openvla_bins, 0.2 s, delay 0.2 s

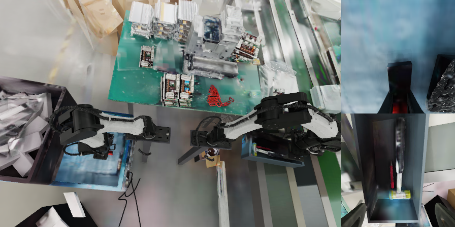R 537 159 872, -10 40 91, -20 89 -42, 93. L -373 210 1022, -31 35 88, 9 -91 40, 19. Camera 875, 16 -38 -91

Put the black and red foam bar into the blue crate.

128 128 128 128 128 128 255 128 128 128 128 128 128 40
